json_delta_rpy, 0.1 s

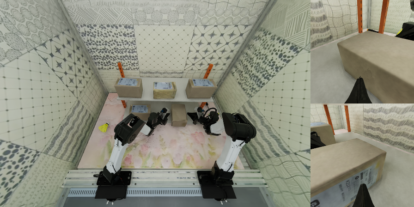R 427 -224 79, 61 78 -15, 79 -62 -1, 0. L 425 -57 75, 61 -78 -15, -79 -62 1, 0. Camera -36 57 783, 63 0 -77, 0 -100 0

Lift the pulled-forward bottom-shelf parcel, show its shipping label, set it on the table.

{"right": {"position": {"x": -0.4, "y": 0.5, "z": 0.1}}}
